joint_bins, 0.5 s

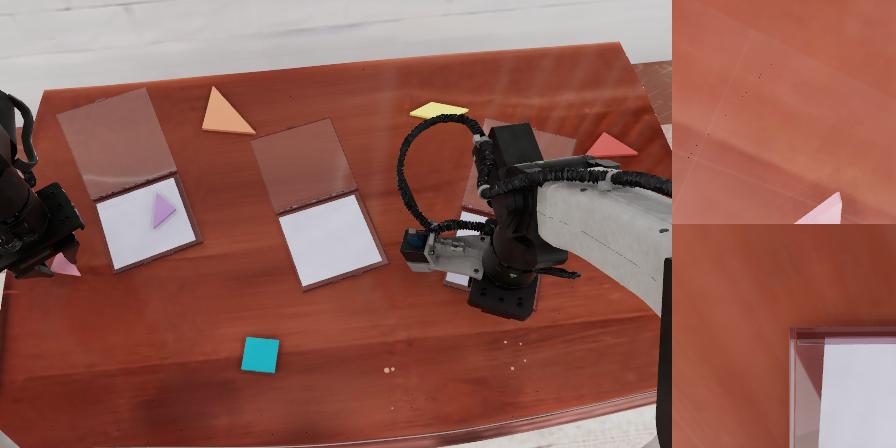R joints 10 98 53 -45 1 -64, 272 -187 16, 2 -1 -100, 96 -29 2, 2. L joints 17 105 69 -55 0 -19, 302 322 42, -2 -1 -100, 59 -81 0, 25. Camera 4 -2 705, 46 0 -89, 0 -100 0

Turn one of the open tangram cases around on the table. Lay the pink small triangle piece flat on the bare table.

128 118 140 106 128 128 0 138 132 114 145 129 138 0
